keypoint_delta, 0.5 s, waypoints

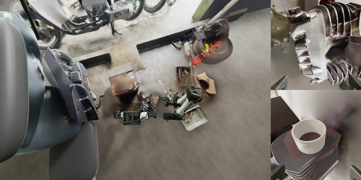R 353 1119 106, -76 58 30, 37 76 -54, 93. L 133 1064 2, 13 92 36, 82 -30 48, 94. Camera 1244, 0 98 22, 100 1 0

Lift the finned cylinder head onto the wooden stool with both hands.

R429546541496486504500502514 L497577516499498508499503494
